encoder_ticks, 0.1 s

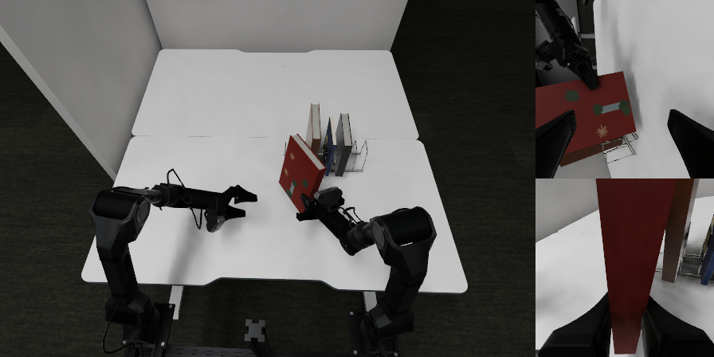R joints 17 108 -26 -16 -57 14, 373 -137 114, 79 50 -35, 47 -87 -18, 27. L joints -9 116 -53 90 -62 56, 328 54 117, 10 -91 -41, -4 41 -91, 98. Camera -119 -43 964, 55 4 -84, 4 -100 -2
2237,3282,1749,1861,1400,2202,27,1949,3372,1445,3074,1345,2681,98

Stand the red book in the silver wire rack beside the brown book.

2203,3304,1707,1815,1388,2157,0,1949,3372,1445,3074,1345,2681,98
